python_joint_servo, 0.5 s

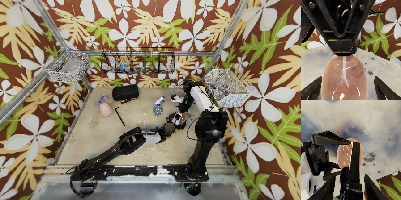R joints -1 113 104 -80 0 -54, 379 -304 147, -1 0 -100, 80 -60 0, 52. L joints -64 160 110 51 -24 0, 363 -297 67, 75 -66 0, -66 -75 0, 93. Camera -48 -54 797, 62 -1 -78, 0 -100 1
right.servo_j([-0.017, 1.971, 1.815, -1.404, 0.000, -0.934])
right.gripper.move(0.052)
left.servo_j([-1.123, 2.796, 1.928, 0.885, -0.417, -0.005])
left.gripper.move(0.093)

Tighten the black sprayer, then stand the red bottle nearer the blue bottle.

right.servo_j([-0.017, 1.971, 1.810, -1.403, 0.000, -0.935])
left.servo_j([-1.107, 2.826, 1.966, 0.845, -0.393, -0.007])
left.gripper.move(0.094)
